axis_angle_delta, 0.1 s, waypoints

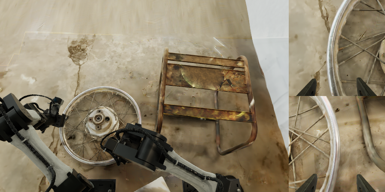R 230 63 97, 52 -16 -84, -30 -95 -1, 60. L 369 472 97, 52 -15 -84, -31 -95 -2, 62. Camera 14 13 1059, 44 0 -90, 0 -100 -1

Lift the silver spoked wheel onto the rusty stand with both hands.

right position: 0.5 -0.5 -0.2; rotation: -0.72 -0.62 -0.30 2.5; gripper: 6.0
left position: 0.4 -0.6 -0.3; rotation: -0.84 -0.45 -0.31 2.6; gripper: 6.1
